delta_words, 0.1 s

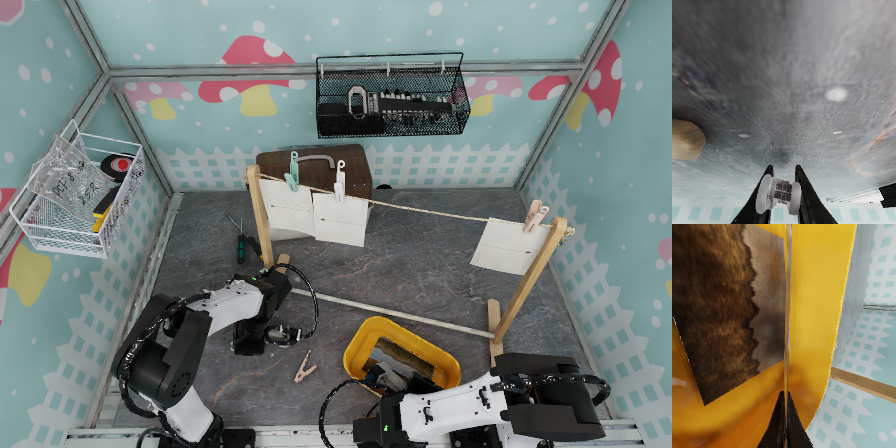R 189 867 229, 33 67 67, 36 -74 56, 1. L -227 909 326, -35 94 -4, 10 -1 -100, 20. Camera 930, 0 79 61, 100 0 0

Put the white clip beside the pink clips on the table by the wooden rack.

R up 1 tipaway 0 open 17 L right 0 open 15
